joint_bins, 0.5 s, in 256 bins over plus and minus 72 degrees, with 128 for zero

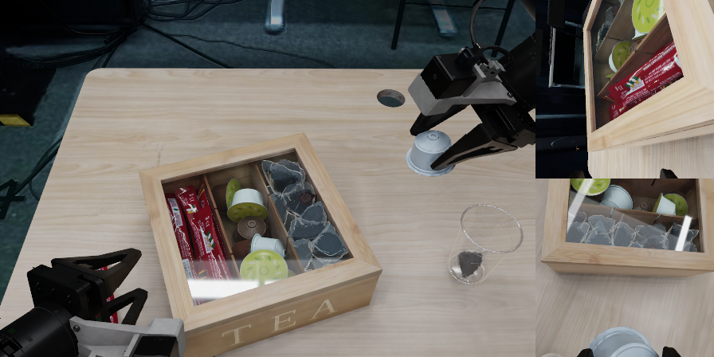R joints -2 101 92 -84 -37 -116, 316 -138 185, -2 61 -80, 92 31 22, 43. L joints 21 13 9 -30 49 103, 198 178 109, 78 -50 -37, -44 -2 -90, 46. Camera -54 49 552, 66 -2 -75, -1 -100 1

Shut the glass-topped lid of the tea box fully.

158 111 103 165 124 167 106 96 145 154 115 61 46 128
